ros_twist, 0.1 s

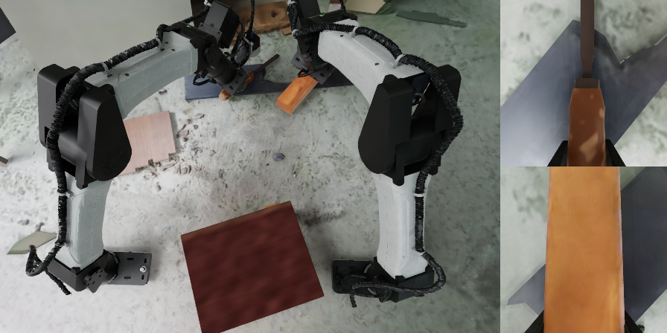R 545 -196 37, 41 -31 -86, -60 -80 0, 49. L 495 25 31, 29 -31 -90, -68 -73 4, 28. Camera 94 -28 597, 27 2 -96, 3 -100 -1

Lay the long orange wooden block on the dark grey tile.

right_twist: {linear: {x: -0.004, y: -0.003, z: 0.001}, angular: {x: 0.02, y: 0.00, z: -0.01}}
right_gripper: {position: 0.006}
left_twist: {linear: {x: -0.005, y: -0.003, z: -0.001}, angular: {x: 0.00, y: 0.00, z: 0.00}}
left_gripper: {position: 0.000}
